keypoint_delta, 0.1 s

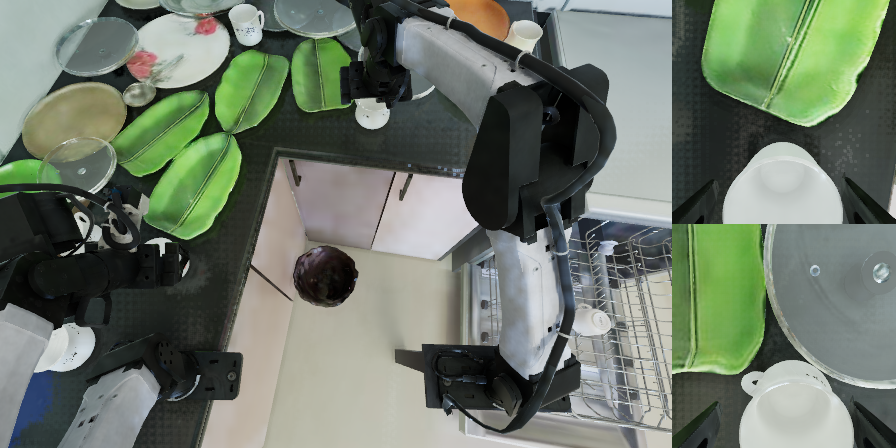R 65 490 475, -4 90 42, 100 1 7, 88. L -311 495 136, 1 91 42, 100 0 -1, 88. Camera 553, -1 93 36, 100 1 0

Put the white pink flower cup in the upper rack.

R504508499510502497491501496 L501501500488501499508500499
